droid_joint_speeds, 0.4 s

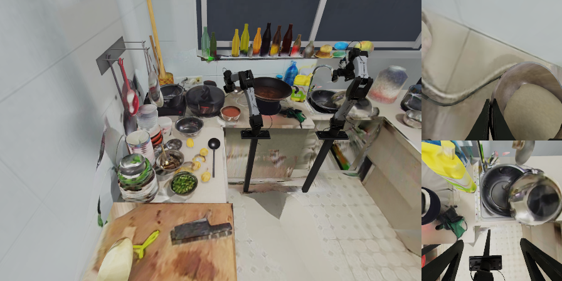R joints -14 77 98 -85 -6 -12, 268 -328 310, 45 -1 -89, -2 -100 0, 92. L joints 21 132 103 -29 15 -4, 544 445 56, 58 -5 -81, 28 -93 25, 7. Camera -1185 580 1019, 74 2 -67, 2 -100 -1

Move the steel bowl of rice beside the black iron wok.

[0.00, 0.00, 0.00, 0.00, 0.00, 0.00, 0.00, -0.01, 0.00, -0.01, 0.00, 0.00, -0.01, 1.00]
